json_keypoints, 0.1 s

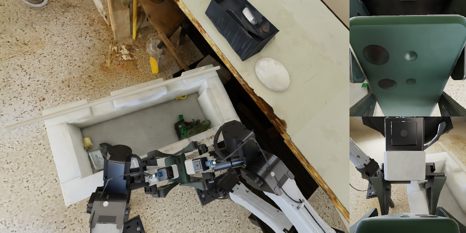R 161 -39 471, 15 88 -44, 98 -18 -2, 82. L 164 -25 423, -18 -93 -33, -98 19 0, 83. Camera 203 69 993, 20 -28 -94, -38 -91 19
{"right": {"points": [142.7, -145.2, 524.4, 110.8, -30.1, 472.1, 211.4, -48.3, 470.6]}, "left": {"points": [185.0, 86.7, 463.1, 112.8, -14.8, 423.5, 214.4, -34.3, 423.4]}}

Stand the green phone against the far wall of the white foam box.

{"right": {"points": [143.1, -145.5, 524.7, 116.9, -31.2, 473.0, 205.6, -47.2, 471.3]}, "left": {"points": [185.3, 86.6, 462.3, 108.4, -14.3, 424.0, 218.6, -35.4, 422.9]}}
